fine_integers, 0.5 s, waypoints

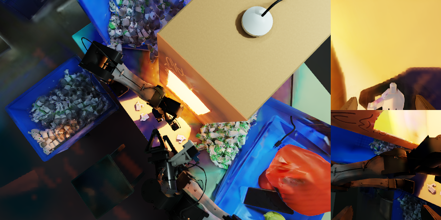R 43 -64 345, 46 81 -38, 12 -48 -87, 79. L 113 -10 16, -2 -33 -94, -100 8 0, 66. Camera 79 -42 974, 4 6 -100, 80 -60 0
4310,-6358,34527,-19943,1698,-5608,7870,11339,-981,1612,19438,-21167,3406,6601

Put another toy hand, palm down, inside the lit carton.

4223,-6153,34288,-19978,1663,-5604,7974,11267,-1025,1416,19448,-21150,3355,6065
